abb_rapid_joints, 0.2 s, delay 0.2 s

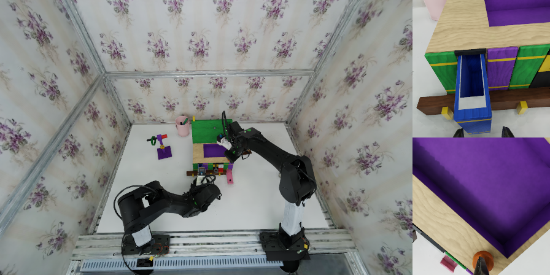R joints 27 112 95 -58 -5 -16, 372 -90 125, 19 19 -96, 70 -72 -1, 0. L joints -61 100 35 21 -52 -36, 285 61 66, 90 -1 -43, -2 -100 -2, 34. Camera -118 48 884, 64 -2 -77, -2 -100 0
T_ROB_R: MoveAbsJ [27.3,112.2,94.6,-58.3,-5.0,-16.1], vmax, fine, tool0;
T_ROB_R: g_MoveTo 0.0;
T_ROB_L: MoveAbsJ [-61.0,100.5,35.2,20.7,-52.2,-36.5], vmax, fine, tool0;
T_ROB_L: g_MoveTo 34.3;

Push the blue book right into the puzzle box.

T_ROB_R: MoveAbsJ [27.2,113.8,93.8,-58.0,-5.0,-16.3], vmax, fine, tool0;
T_ROB_L: MoveAbsJ [-61.7,98.6,33.4,20.3,-53.9,-37.2], vmax, fine, tool0;
T_ROB_L: g_MoveTo 34.2;
